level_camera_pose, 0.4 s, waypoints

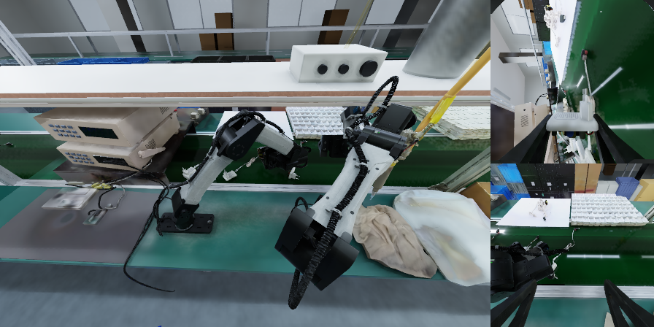R 303 324 431, 3 53 85, 100 0 -4, 94. L 77 497 592, -45 38 81, 20 92 -33, 59. Camera 559, -1 69 73, 100 2 0
R576581358503553585600500496094 L519624398455538581520592467059

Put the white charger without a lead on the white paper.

L519624416442532575526594479047
